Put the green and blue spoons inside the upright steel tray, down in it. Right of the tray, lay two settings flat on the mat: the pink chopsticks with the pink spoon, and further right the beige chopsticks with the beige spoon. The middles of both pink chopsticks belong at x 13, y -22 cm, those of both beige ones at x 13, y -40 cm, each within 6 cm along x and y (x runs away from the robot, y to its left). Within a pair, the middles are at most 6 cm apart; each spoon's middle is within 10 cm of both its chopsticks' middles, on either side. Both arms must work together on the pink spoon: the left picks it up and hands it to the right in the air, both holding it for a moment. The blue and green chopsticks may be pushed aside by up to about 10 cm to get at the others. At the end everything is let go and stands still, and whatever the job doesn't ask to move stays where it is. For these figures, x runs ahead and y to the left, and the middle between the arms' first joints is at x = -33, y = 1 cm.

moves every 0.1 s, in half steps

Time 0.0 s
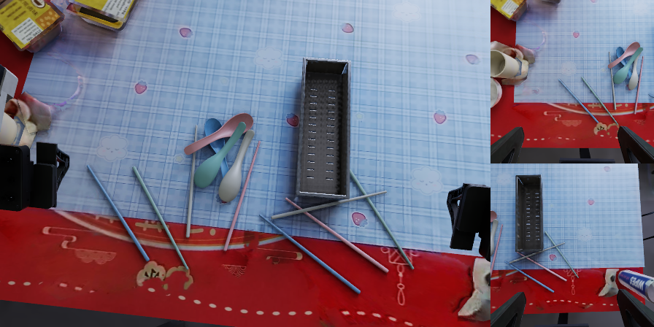C572 R573613276506586550599499489093 L436614289503588547599502489092

R485502495502508500495
R473506489506518499495
R444554503494542503485
R427596517482566506487
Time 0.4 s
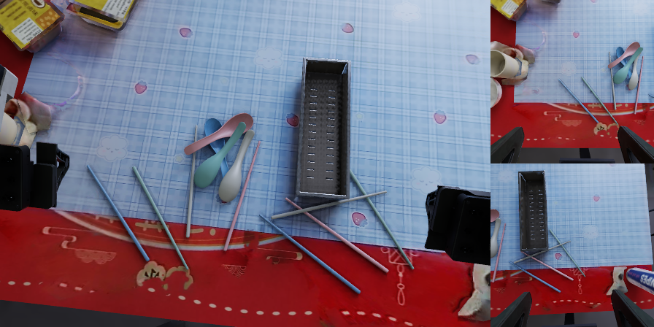C572 R564618276508588547599499485078 L436614289503588547599502489092

R418626524475590510480
R420632526477606510485
R418624524485614509480
R414618524493618509486
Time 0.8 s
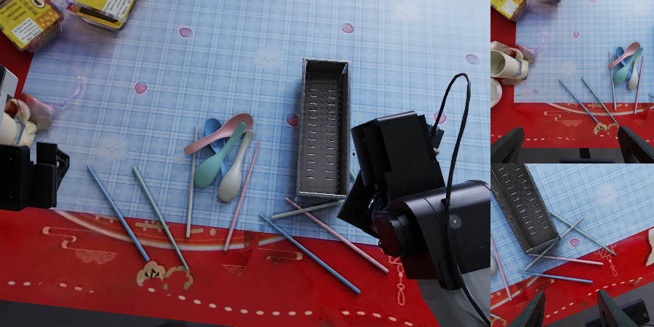C572 R546641280519595523585496448051 L436614289503588547599502489092

R402620523496618516480
R392624522494616523485
R399630516494606523483
R406634507494596521489
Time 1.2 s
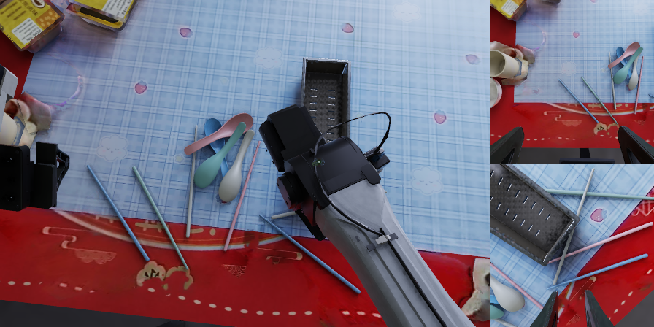C572 R529663284519598508550498413026 L436614289503588547599502489092

R432606498495574515492
R453576492495556511500
R480538498500536504500
R496516502504522498500
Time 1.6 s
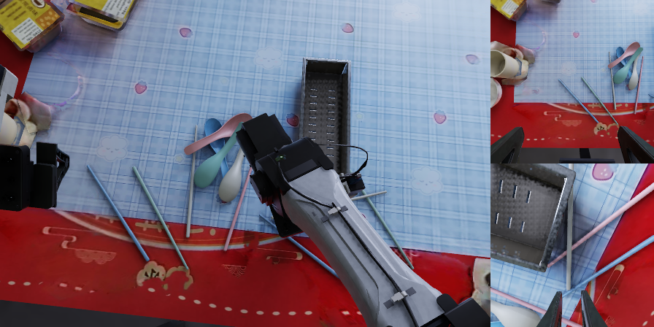C572 R522674285515599502526498403021 L436614289503588547599502489092

R502508500504512496500
R502508500502506496500
R502508500
R502508500
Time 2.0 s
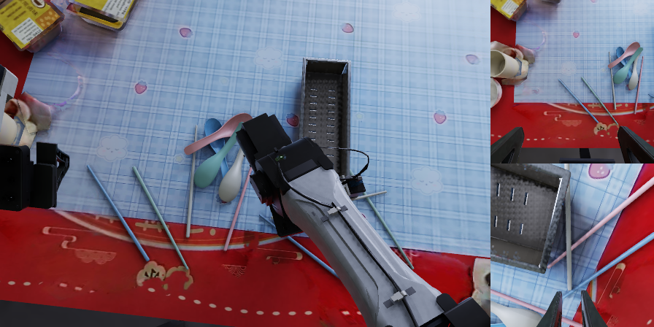C572 R522674285515599502523498403021 L436614289503588547599502489092

R502508500
R502508500
R502508500
R502506500
R502504500
hold
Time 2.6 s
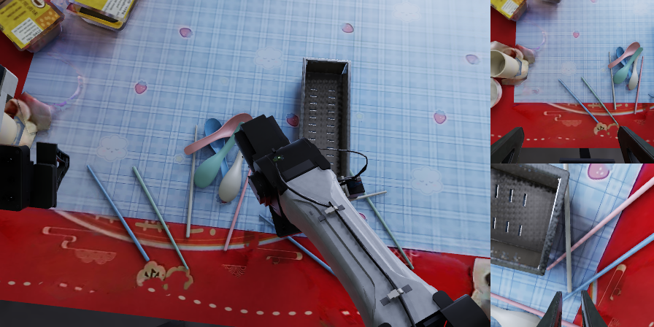C572 R522675285517599502522498403021 L436614289503588547599502489092

hold
hold
R498522500
R498544502
R500558500498502500500
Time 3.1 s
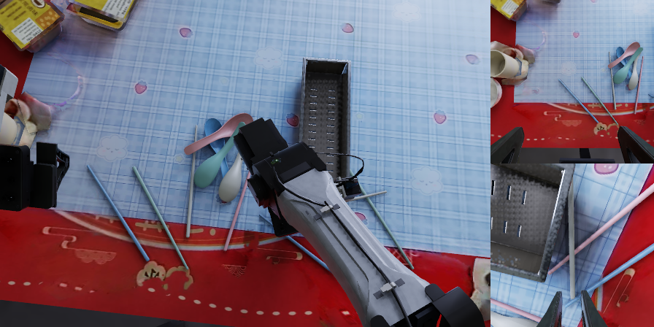C572 R522679286517599503522500403021 L436614289503588547599502489092

R502558498
R502546498
R502536498
R502522498
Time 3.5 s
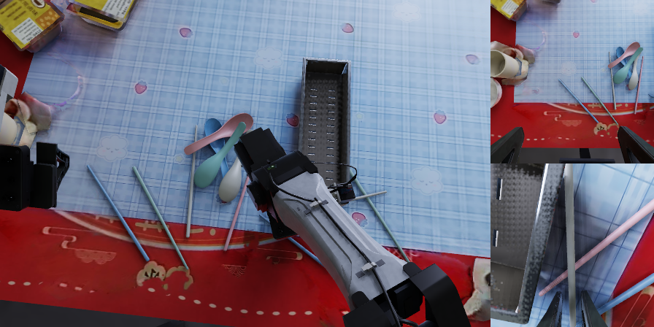C572 R522687286517598503522499402021 L436614289503588547599502489092

R502514498
R497492508504502502479
R492474519509502505480
R490468517509502505500
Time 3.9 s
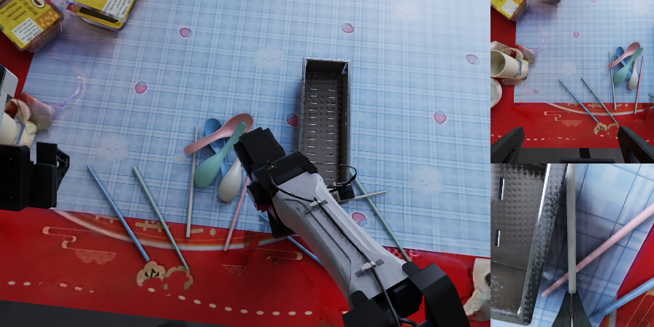C572 R522687286517598504521500402004 L436614289503588547599502489092

R488460521511500507500
R496460502507500505500
R504460478502500504497
R505450469
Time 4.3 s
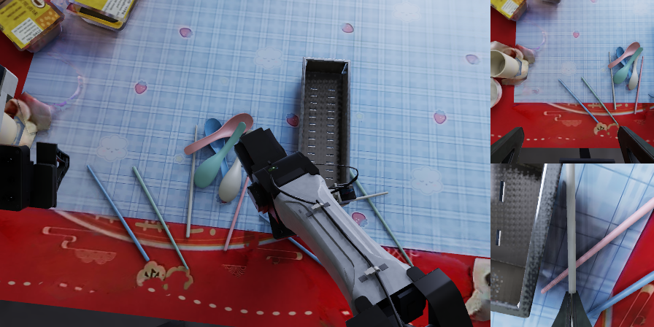C572 R522685285517598504521500402004 L436614289503588547599502489092

R505446465
R497418488509500507497
R490392503513500509497
R487388515515500511497
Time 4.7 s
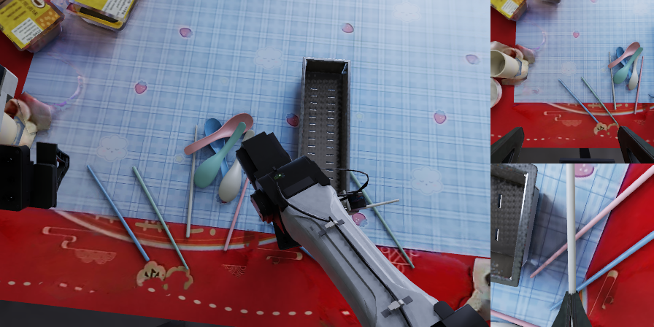C572 R523676281517598503521500402004 L436614289503588547599502489092

R486392521517500510497
R491420513513500509497
R493440509511500507497
R498480498500500502497
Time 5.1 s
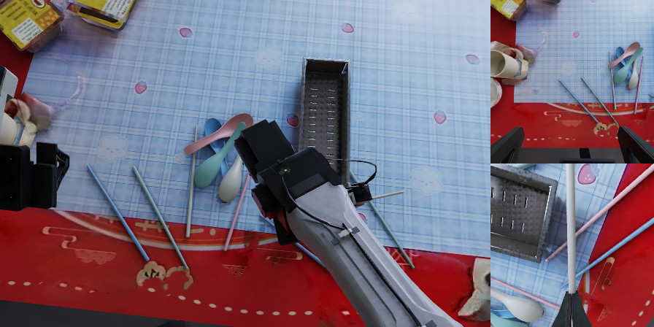C572 R523668282516599506521502402004 L436614289503588547599502489092

R503510490492500497497
R503510490494500499497
R503508492
R501500492
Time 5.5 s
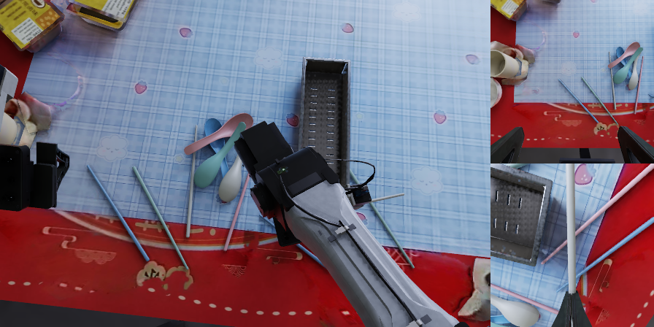C572 R523670281517598504521500402004 L436614289503588547599502489092

R500498496
R500498496
R500498496
R500498496
R500498496
R500498496
R500498496
R500498496
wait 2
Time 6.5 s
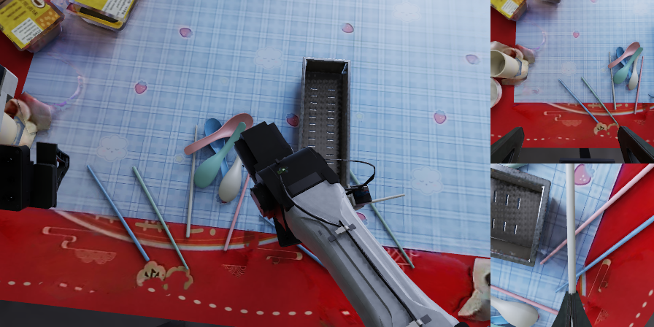C572 R523670281517598503521499402004 L436614289503588547599502489092

hold
hold
hold
R525484508504492502497
R549470513508484503497
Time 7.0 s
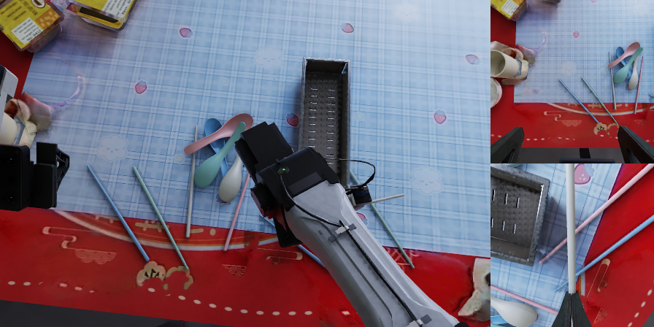C572 R524670280517599503522499403004 L436614289503588547599502489092

R596470521510464503497
R631472530510446503497
R652482534508428501497
R656490533504414500497
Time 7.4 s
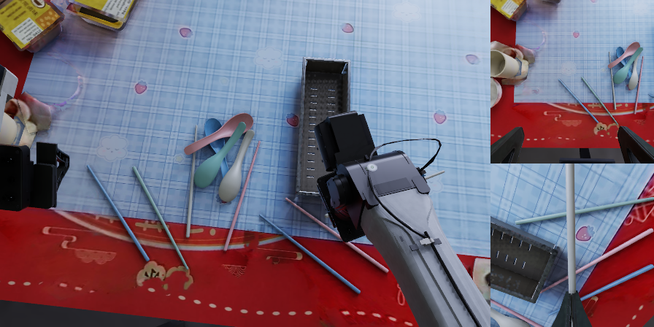C572 R547667285513599509539503408004 L436614289503588547599502489092

R661492543504406496497
R664490557505400493497
R666490553505398493497
R668490552505396491497
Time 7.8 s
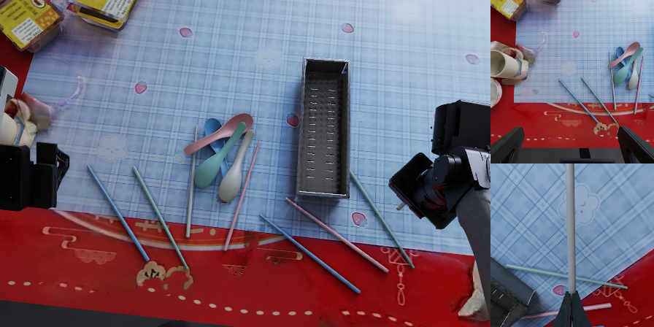C572 R576667290509599513570503429004 L436614289503588547599502489092

R667490548505396493497
R667488546505398493497
R651494542507404493497
R634504537508412495497
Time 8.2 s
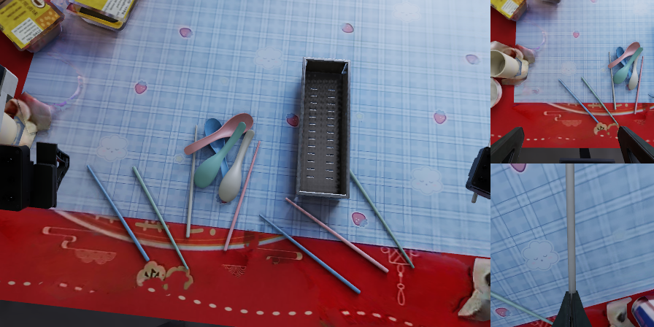C572 R604668295505599516593501463004 L436614289503588547599502489092

R589542524504430500497
R553578511502446502497
R521590508500464500497
R503588506498478498497
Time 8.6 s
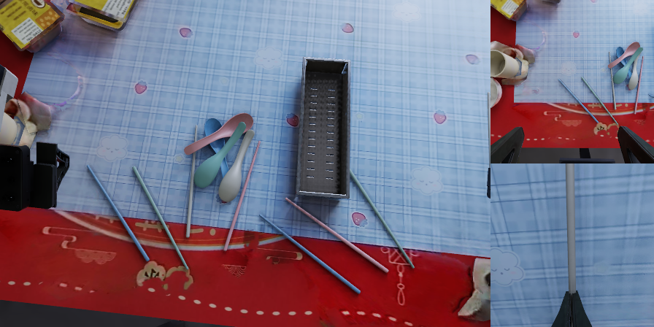C572 R613679297502599516599501486004 L436614289503588547599502489092

R496568502498488498497
R500548500
R502528502500496500514
R502520504500496500513
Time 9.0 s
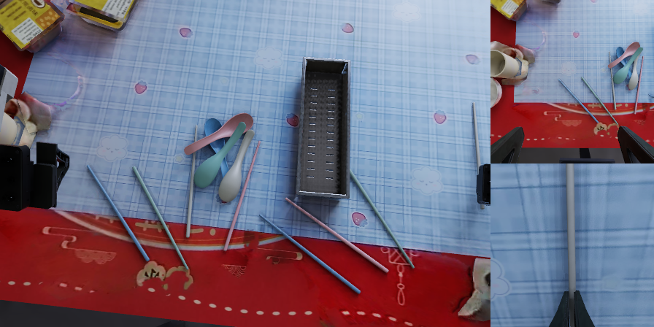C572 R613686296501599515599501488011 L436614289503588547599502489092

R502514504502498498509
R502512504
R502510502
R502506504
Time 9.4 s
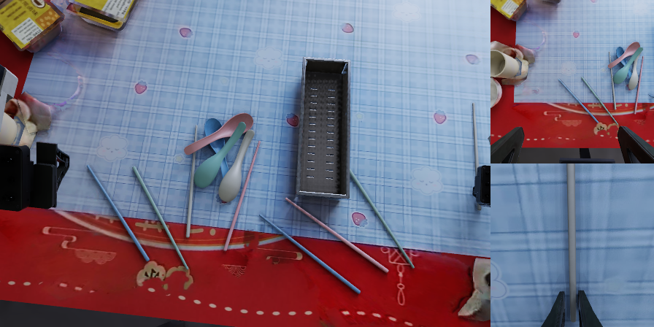C572 R613687296501599515599501488015 L436614289503588547599502489092

R503506506
R502506504
R500504502
R500504502
R500504502
R500504502
R500504502
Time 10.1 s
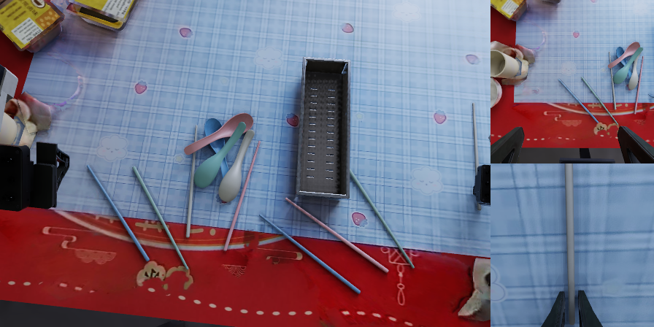C572 R613687297502599516599500488015 L436614289503588547599502489092

R500504500
hold
hold
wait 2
R513456509506498495500
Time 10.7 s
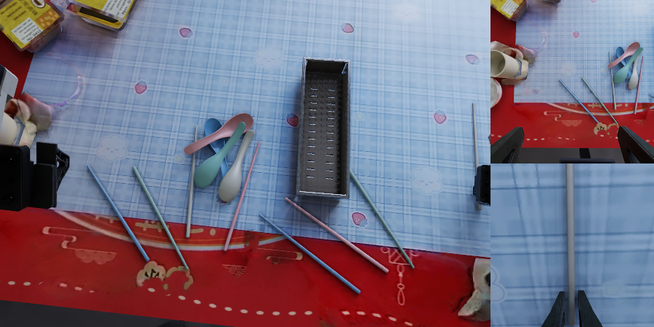C572 R613687297502599516599500489015 L436614289503588547599502489092

R524410516513498491500
R525376512515498491500
R525352506517500490500
R487370495516490495500
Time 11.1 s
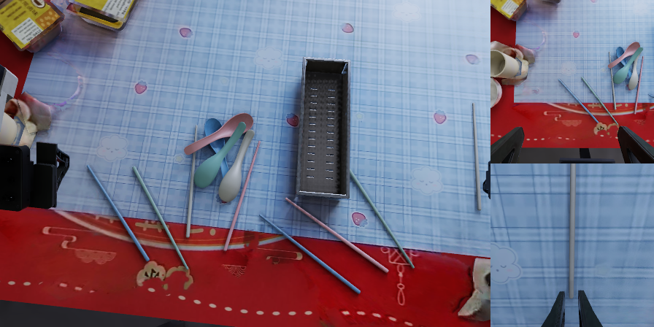C572 R613676296502599516600499491015 L436614289503588547599502489092

R453400488512482501500
R411434476510464503500
R378460467510448501500
R351470458508434501500
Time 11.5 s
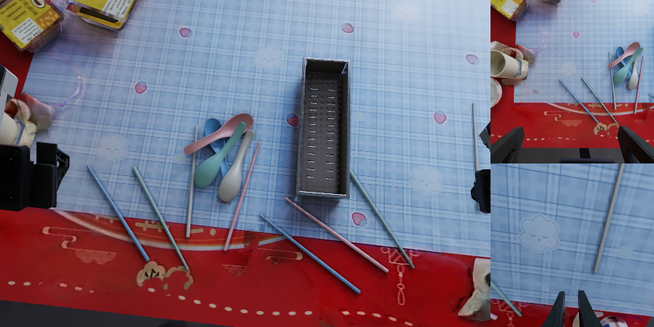C572 R599670290498599516599501510015 L436614289503588547599502489092

R347470458512428499500
R347472458514424499506
R347476454512424501506
R347484454510426501500
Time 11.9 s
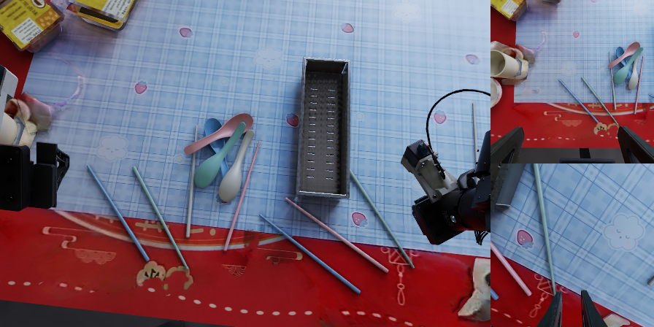C572 R573669282491599514587500549021 L436614289503588547599502489092

R347492452510426503500
R367508458510436501500
R388520464508446501500
R427518475506464499500
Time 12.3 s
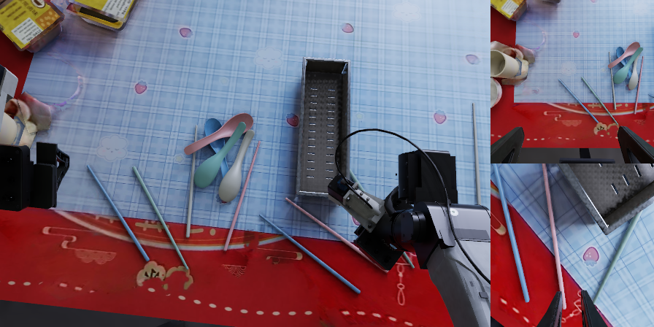C572 R553672275487598512566499575021 L436614289503588547599502489092

R456512482504478500500
R483508492502492500500
R495510494496500500500
R500504498
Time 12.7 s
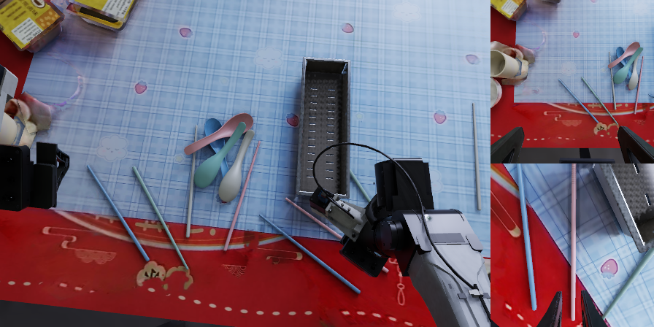C572 R547677272487599509558501581021 L436614289503588547599502489092

hold
R500496502
R500494502
R500494502
R500494502
R500494502
R500494502
R500494502
R500494502
R500494502
R500494502
R500494502
R505512506
R509532507
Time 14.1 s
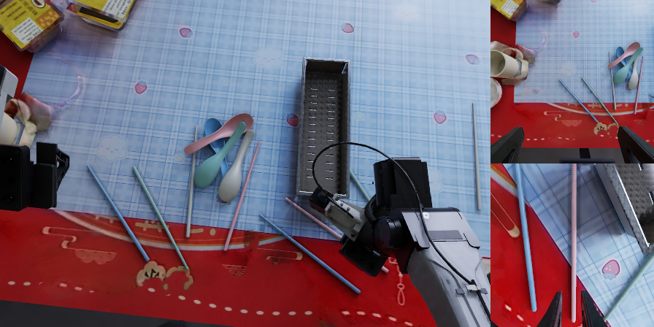C572 R548677273487599510559500581021 L436614289503588547599502489092

R507544505
R505556491
R499554488
R495550488
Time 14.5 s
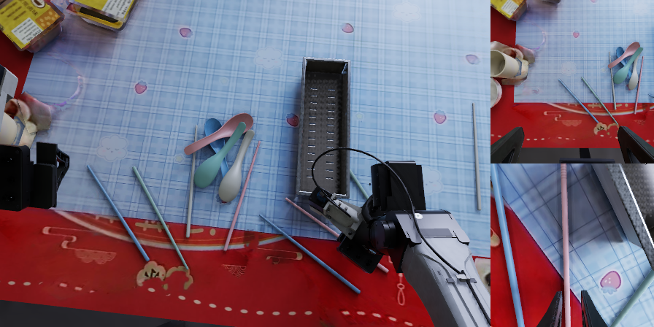C572 R548684274487599511559499581021 L436614289503588547599502489092

R495540488
R497532488
R499502506504500500479
R498476522512500501479
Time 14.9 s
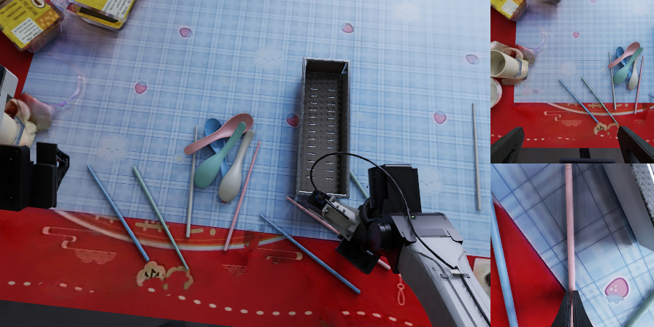C572 R548687274487599510559499581004 L436614289503588547599502489092

R498470524512500501500
R496468526514500501500
R498462520510500501500
R499456512508500499500
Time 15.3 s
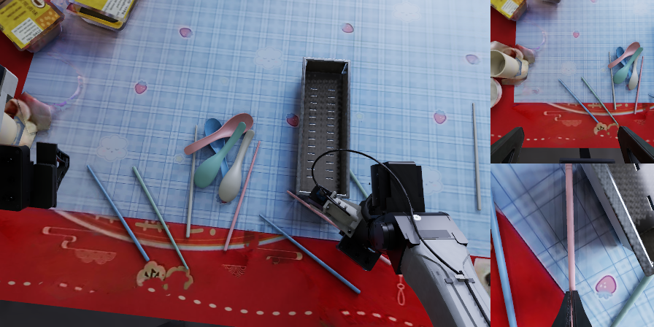C572 R548683276487598514559497580004 L436614289503588547599502489092

R497430510508500499497
R499408508508500499497
R497402510510500499497
R497408512510498501497
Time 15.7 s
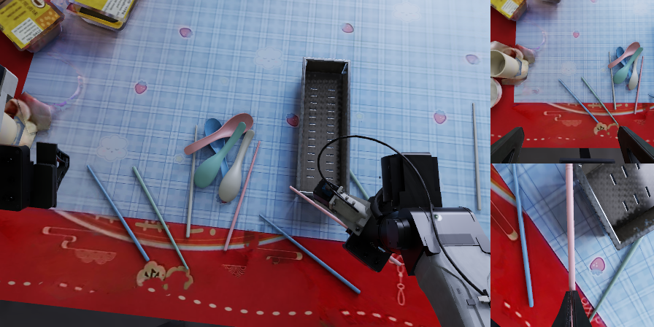C572 R548670275487598514560497580004 L436614289503588547599502489092

R499436510508498499497
R497458510508498499497
R498500496496498500497
R498530484488498499497
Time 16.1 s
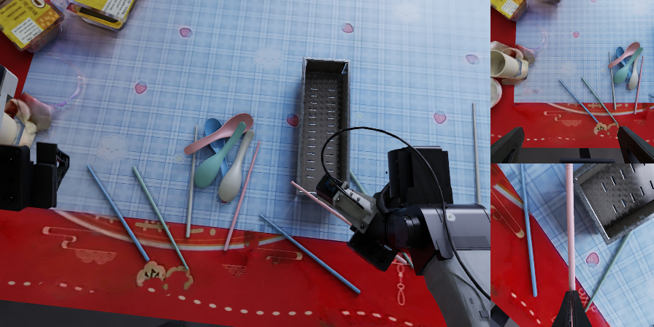C572 R548666275487598515560496580004 L436614289503588547599502489092

R499530486488498499497
R498528484488498499497
R499518488492498499497
R499516488494498501497
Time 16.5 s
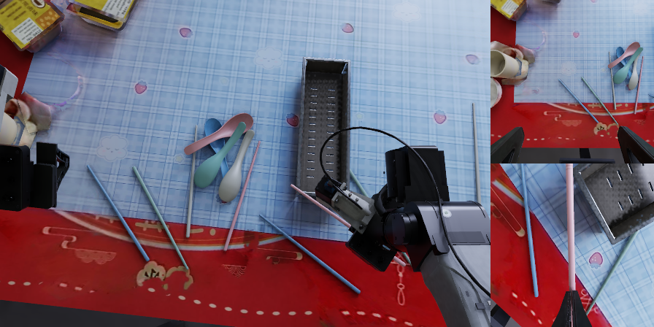C572 R548667275487598512560498580004 L436614289503588547599502489092

R499516488494498501497
R499516490494498501497
R497514492494498501497
R497514492494498501497
R497512492494498501497
R497512492
R497512492
R497512492
R499512492
R497512492
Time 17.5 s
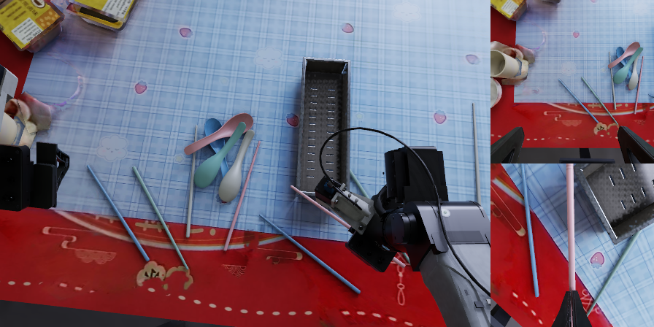C572 R548668274487598511560499580004 L436614289503588547599502489092

R497510492
R497510492
R497510492
R497510492
R497510492
R497510492
R497508492
R498506496
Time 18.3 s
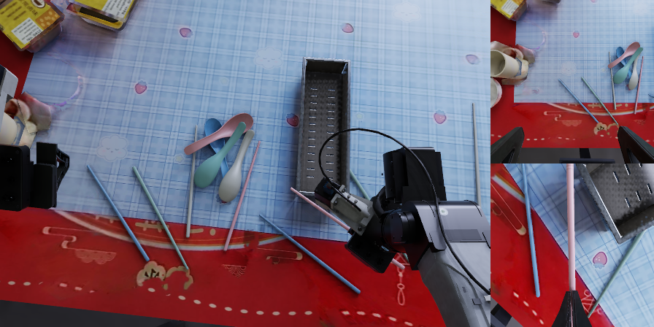C572 R548669274487599510560500580004 L436614289503588547599502489092

hold
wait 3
R513486531504512500497
R526472564510528501497
R549468614512558501497
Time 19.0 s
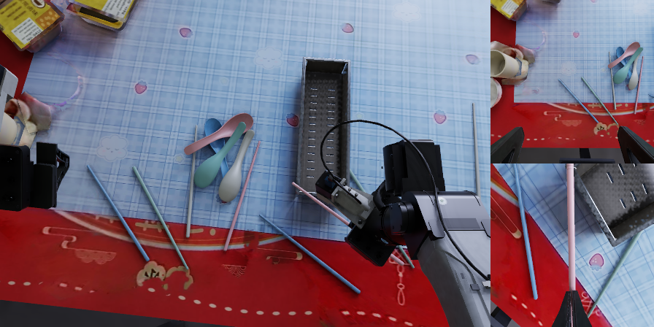C572 R549669278487599510564501577004 L436614289503588547599502489092

R568470648512584501497
R580482665506604499497
R586486665504614500497
R585488659504616500497
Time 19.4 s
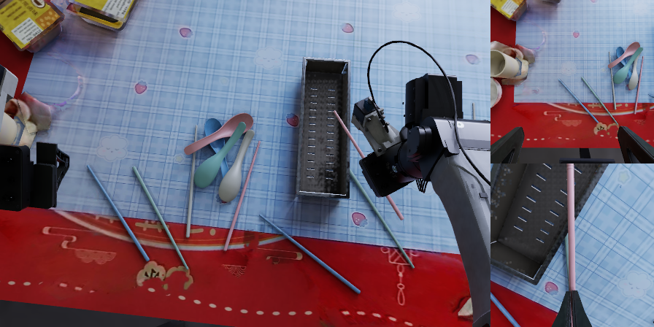C572 R559668304492598516592501539004 L436614289503588547599502489092

R584490647504614498497
R571514616506592497497
R559536593510574497497
R534568543504546496497
